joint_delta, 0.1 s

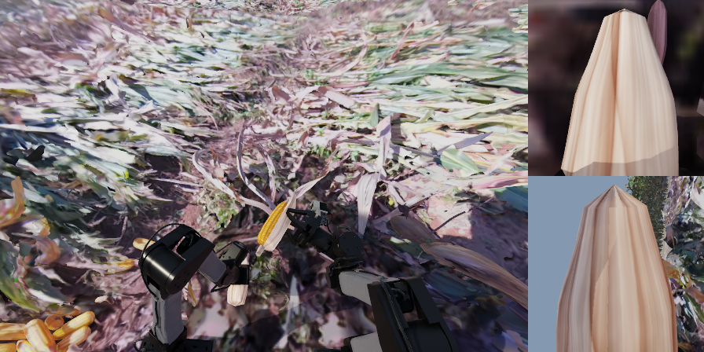R joints 12 82 24 77 -47 104, 307 -52 436, 47 85 22, 9 21 -97, 57. L joints -30 109 30 13 -2 -32, 272 107 90, 37 -16 -92, 0 -99 17, 59. Camera -113 -19 1023, 70 5 -71, 6 -100 -1

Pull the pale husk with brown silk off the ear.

R500500500500500500493 L500500495498501497494
